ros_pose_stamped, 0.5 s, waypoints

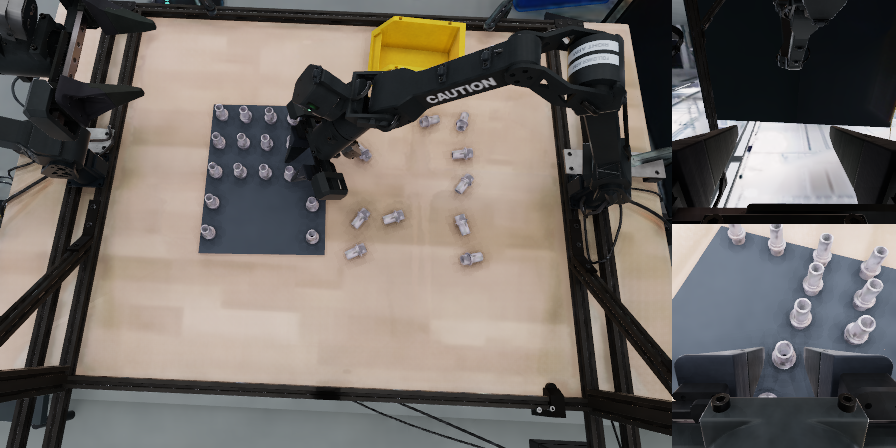R 14 83 40, -23 62 -75, 94 34 0, 34. L 0 223 362, 0 -100 -4, 100 0 1, 80. Camera -296 -3 768, 28 0 -96, 4 -100 1
right_pose: {position: {x: 0.0140, y: 0.0828, z: 0.0396}, orientation: {x: -0.535, y: -0.767, z: -0.204, w: 0.290}}
right_gripper: {position: 0.0341}
left_pose: {position: {x: -0.0003, y: 0.2229, z: 0.3617}, orientation: {x: 0.512, y: 0.510, z: -0.487, w: 0.490}}
left_gripper: {position: 0.0798}

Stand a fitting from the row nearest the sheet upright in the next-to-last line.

right_pose: {position: {x: 0.0100, y: -0.0481, z: 0.1939}, orientation: {x: -0.499, y: -0.711, z: -0.363, w: 0.338}}
right_gripper: {position: 0.0352}
left_pose: {position: {x: -0.0003, y: 0.2229, z: 0.3615}, orientation: {x: 0.512, y: 0.510, z: -0.487, w: 0.491}}
